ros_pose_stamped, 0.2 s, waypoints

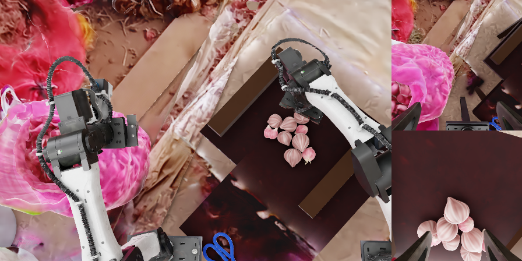R 376 -73 78, 1 1 -100, -49 -87 -1, 64. L 272 360 324, 42 0 -91, 1 -100 0, 94. Camera 5 -15 1280, 25 19 -95, 3 -98 -19
right_pose: {position: {x: 0.3759, y: -0.0727, z: 0.0781}, orientation: {x: -0.968, y: 0.253, z: -0.003, w: 0.003}}
right_gripper: {position: 0.0641}
left_pose: {position: {x: 0.2722, y: 0.3604, z: 0.3235}, orientation: {x: -0.977, y: -0.005, z: -0.214, w: 0.001}}
left_gripper: {position: 0.0940}

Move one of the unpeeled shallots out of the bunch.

right_pose: {position: {x: 0.3731, y: -0.0709, z: 0.0744}, orientation: {x: -0.967, y: 0.256, z: 0.004, w: -0.005}}
